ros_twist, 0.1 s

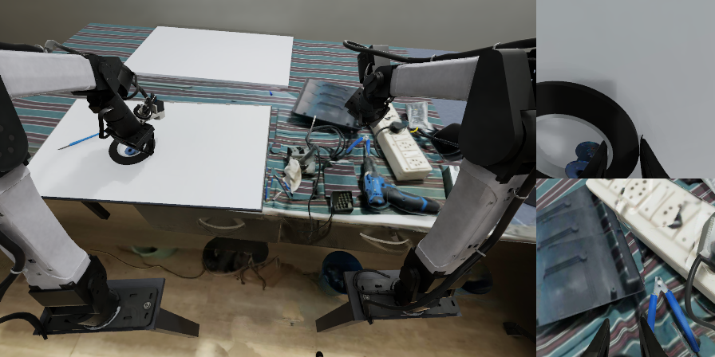R 479 -316 102, 55 -25 -80, -65 -73 -22, 25. L 379 305 72, 13 -5 -99, -45 -89 -2, 27. Camera -82 -1 561, 59 -5 -81, -4 -100 3

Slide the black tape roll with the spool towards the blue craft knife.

right_twist: {linear: {x: 0.000, y: 0.000, z: 0.000}, angular: {x: 0.00, y: 0.00, z: 0.00}}
right_gripper: {position: 0.024}
left_twist: {linear: {x: 0.000, y: 0.000, z: 0.000}, angular: {x: 0.00, y: 0.00, z: 0.00}}
left_gripper: {position: 0.000}
